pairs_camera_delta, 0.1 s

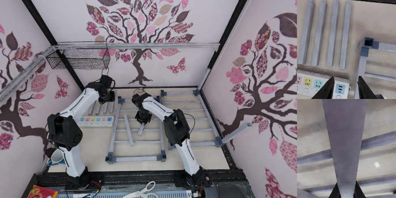R -37 176 806, -6 73 68, 96 24 -17, 20. L -287 2 827, -12 22 97, 98 -10 14, 41. Camera 798, -1 -64 -77

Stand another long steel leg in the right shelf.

R: position x=-3 y=-21 z=-16 rotation rx=+2.5 ry=-4.1 rz=-0.2 grip=-20 | L: position x=-13 y=-11 z=-7 rotation rx=-2.0 ry=+1.5 rz=+1.9 grip=+1
